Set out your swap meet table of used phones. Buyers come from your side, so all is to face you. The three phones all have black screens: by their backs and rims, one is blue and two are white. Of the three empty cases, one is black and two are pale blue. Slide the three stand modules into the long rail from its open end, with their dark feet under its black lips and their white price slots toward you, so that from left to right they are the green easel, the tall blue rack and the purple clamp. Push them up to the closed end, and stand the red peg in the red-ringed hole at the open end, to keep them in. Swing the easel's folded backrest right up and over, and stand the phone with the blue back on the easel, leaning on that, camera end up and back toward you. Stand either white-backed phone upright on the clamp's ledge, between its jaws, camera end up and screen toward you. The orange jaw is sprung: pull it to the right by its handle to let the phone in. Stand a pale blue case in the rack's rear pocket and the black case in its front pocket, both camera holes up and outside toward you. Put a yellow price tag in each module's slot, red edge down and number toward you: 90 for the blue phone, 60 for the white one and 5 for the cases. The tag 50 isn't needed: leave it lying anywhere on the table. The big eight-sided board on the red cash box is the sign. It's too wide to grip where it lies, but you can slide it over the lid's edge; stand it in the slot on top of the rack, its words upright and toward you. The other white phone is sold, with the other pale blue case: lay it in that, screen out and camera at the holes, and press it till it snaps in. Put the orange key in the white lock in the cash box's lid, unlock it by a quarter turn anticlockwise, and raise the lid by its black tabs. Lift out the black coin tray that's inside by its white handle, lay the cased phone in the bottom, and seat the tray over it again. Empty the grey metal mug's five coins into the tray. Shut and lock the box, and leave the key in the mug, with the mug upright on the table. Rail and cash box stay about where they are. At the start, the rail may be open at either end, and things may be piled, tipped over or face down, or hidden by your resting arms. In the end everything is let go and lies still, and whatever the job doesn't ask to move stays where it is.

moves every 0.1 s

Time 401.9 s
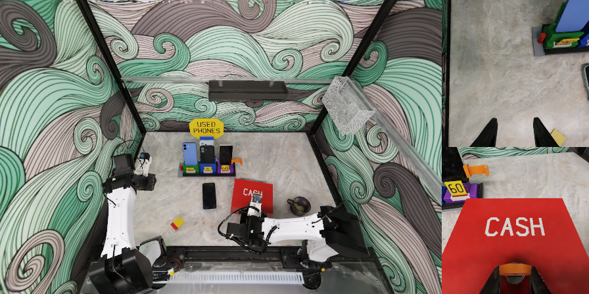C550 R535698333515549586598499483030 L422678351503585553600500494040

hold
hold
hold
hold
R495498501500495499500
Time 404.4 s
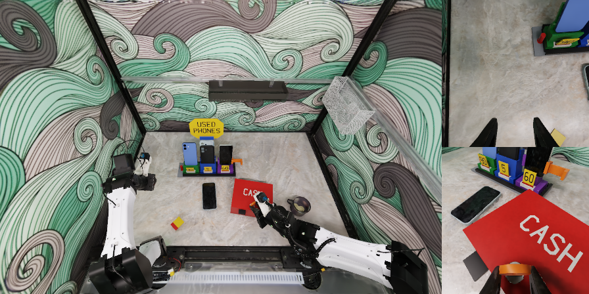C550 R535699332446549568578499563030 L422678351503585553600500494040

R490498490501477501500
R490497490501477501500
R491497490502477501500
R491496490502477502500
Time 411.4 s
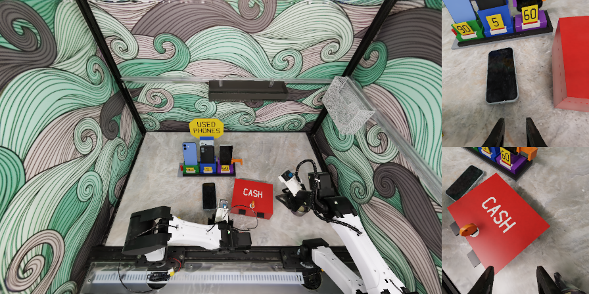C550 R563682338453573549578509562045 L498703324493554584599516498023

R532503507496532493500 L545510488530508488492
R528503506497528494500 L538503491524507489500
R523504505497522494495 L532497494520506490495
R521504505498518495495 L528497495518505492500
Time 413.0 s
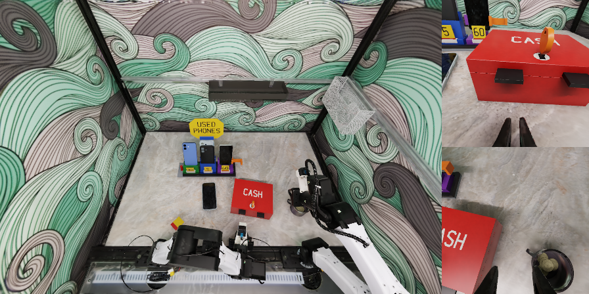C550 R578681341492575566600506506036 L524713316517521596598492484011

R521505506501517495500 L492498500508500507500
R521505506501517495500 L491498500508500507500
R520506505501516495500 L491498500507500507500
R519506505502516494500 L491498500507500507500
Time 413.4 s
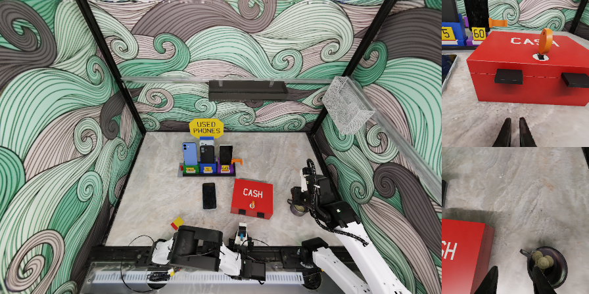C550 R581681341500575567600505494036 L524713316517519597598493484011

R516506505501513494500 L492499501506500507500
R513507504501510495500 L493500501505500506500
R512508504500508495500 L495499501503500504500
R511507503500506495500 L498499501
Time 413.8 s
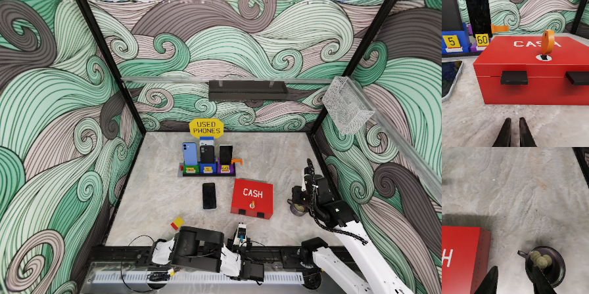C550 R582681342504574567599506488036 L522713316516515597599499484011

R510507503500505494500
R509507502500504494500
R509506502500504494500
R508505502500503495500
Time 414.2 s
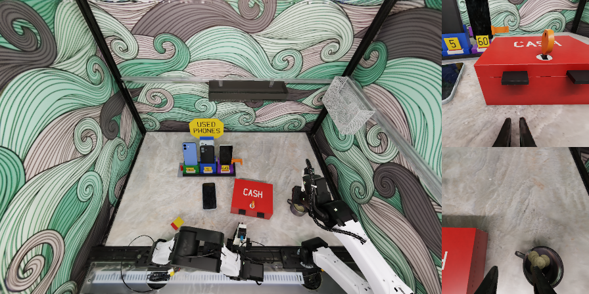C550 R583682342507574566599503486036 L522713316516515598599501483011

R507502502501502497500
R504501501
R502500500
hold
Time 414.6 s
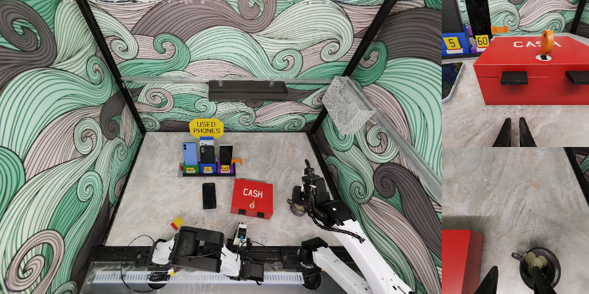C550 R584683343510574567599501484036 L522713316516515598599500483011

hold
hold
L502499502499500498500
L505498504
L506497506
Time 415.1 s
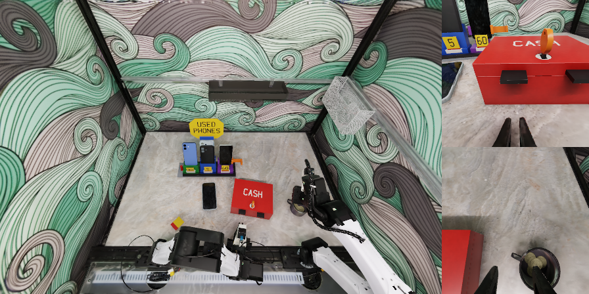C550 R584683343510574567599501485036 L522713316517515597599500483011

L507496506499500497500
L506495507499500497500
L506494506499500497500
L506494506499501497500
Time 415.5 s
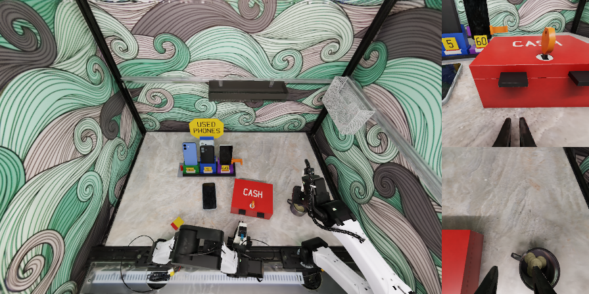C550 R584683343510574567599500485036 L522714318516514598599502483011

L506493507498501496500
L507493507498501496500
L509492507498501495500
L509493506498501495500
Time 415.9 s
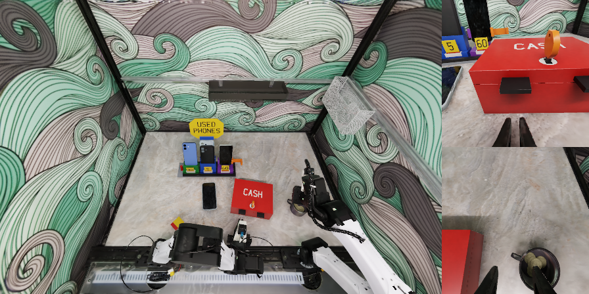C550 R584683343510574567599500485036 L522713320516513598599502484011

L508494506497501496500
L509494507497501496500
L509495507497502496500
L508495508497502496500
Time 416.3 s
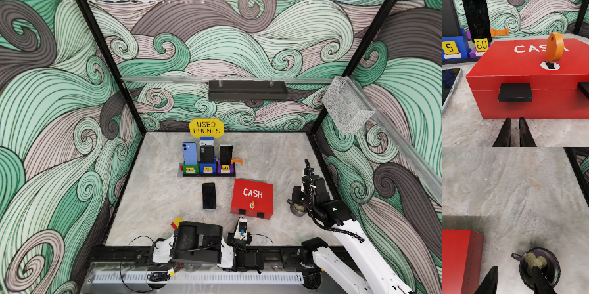C550 R584683343510574567599501485036 L522713323515513598599503484011

L508494508497502496500
L509493508497502497500
L508493508498502497500
L506492506497502498500
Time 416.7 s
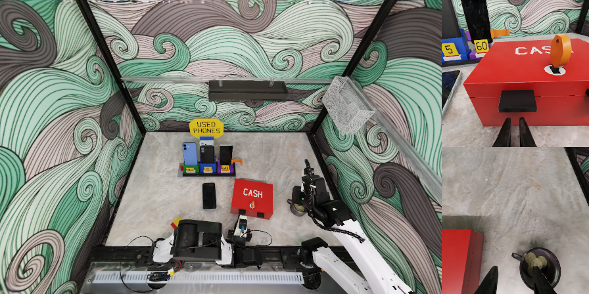C550 R584683343509574567599501485036 L522713325515514598599504485011

L505492504497502498500
L505490502496502497500
L504490501496502498500
L502491501495502500500
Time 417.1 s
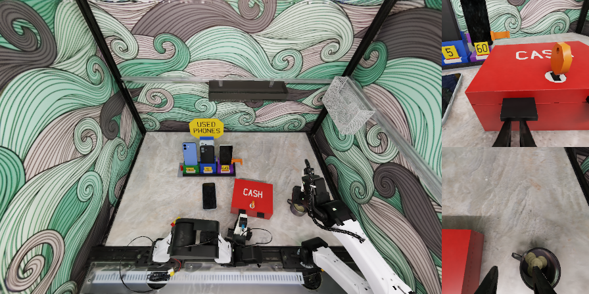C550 R584683343509574567599501485036 L522710326515515598599505484011

L502491501495502500500
L502489501494501500500
L502485502493501499500
L503485502494500498500
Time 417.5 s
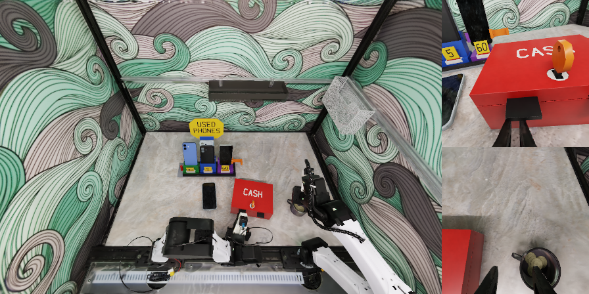C550 R584683343509574567599501485036 L521710325516521597598511482011

L505486502496499495500
L506488503498499494500
L506488503499499493500
L506488503499499493500
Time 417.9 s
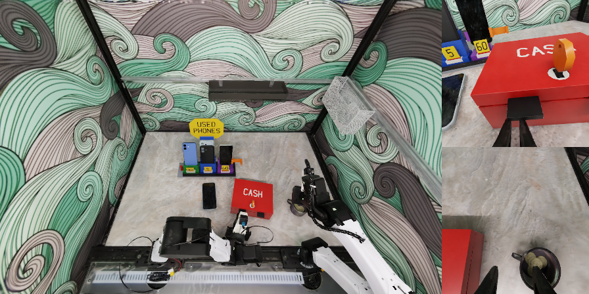C550 R584683343509574567599501485036 L521709325516523596598512481011

L507488503499499493500
L506488503500499493500
L506489503500499494500
L506492502500499495500
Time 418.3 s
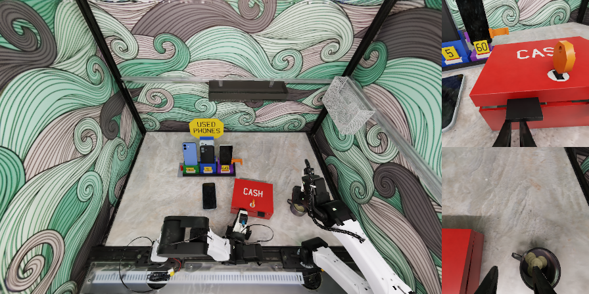C550 R584683343509574567599501485036 L521708326516523596598509482011

L505494501500499496500
L503497500
hold
hold
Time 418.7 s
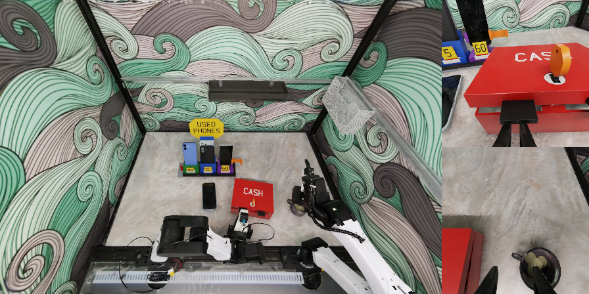C550 R584683343509574567599501485036 L523706326516523596598505483011

hold
L499494500499500502500
L499488501497500502500
L499481503494501503500
L499479504493501504500
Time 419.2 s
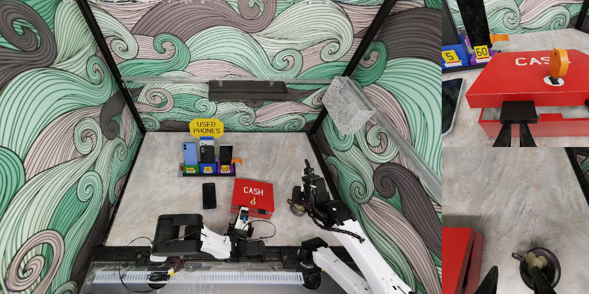C550 R584683343509574567599501485036 L523701327516525596598504483011

L499479506491502506500
L499482507489502508500
L500482510487503509500
L500480512486503509500
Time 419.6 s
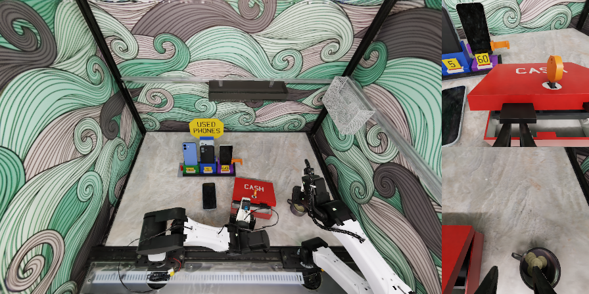C550 R584683343509574567599501485036 L524691331515533593599502483011

L502480516485504508500
L502481518485504509500
L504484521485504508500
L504487522485504509500
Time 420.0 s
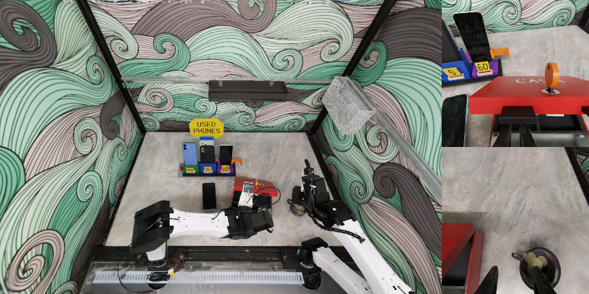C550 R584683343509574567599501485036 L525680339514544589599501484011

L505490524485505508500
L506492525485505508500
L507495526486504507500
L509499527487504506500
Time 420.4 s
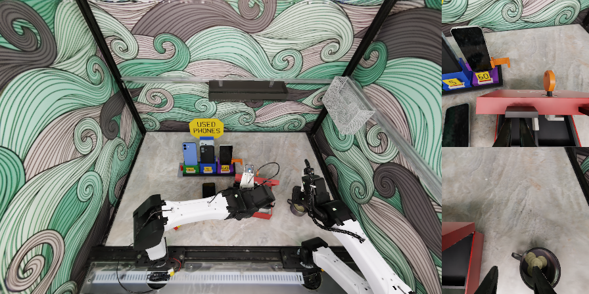C550 R584683343509574567599501485036 L526670349514553584599499484011

L511507526487504507500
L511512526486504508500
L512515525487505507500
L511520522487505507500
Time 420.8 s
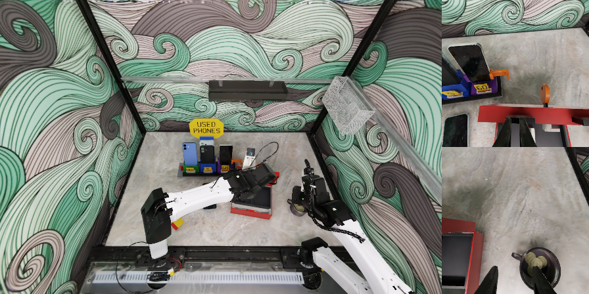C550 R584683343509574567599501485036 L528664360513558580599497486011

L509527512488505508500
L509529508489505508500
L510529505489506508500
L510526502490506507500
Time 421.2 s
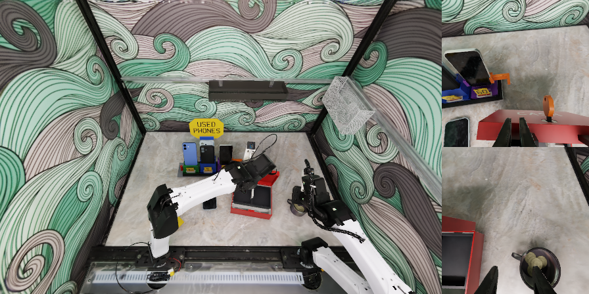C550 R584683343509574567599501485036 L528665365512562578599498486011

L510526504490505506500
L509526504491505506500
L510526504491505505500
L509526501492505505500
